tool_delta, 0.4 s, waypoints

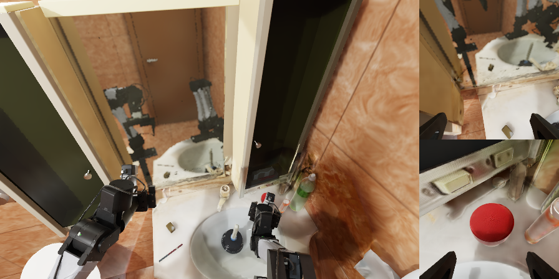R 244 829 391, 36 51 78, 91 -1 -41, 78. L -246 578 342, -3 54 84, 100 1 3, 92. Camera 895, -1 71 71, 100 1 0

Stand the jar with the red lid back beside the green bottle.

R507501561495503503501 L500500500500500500500
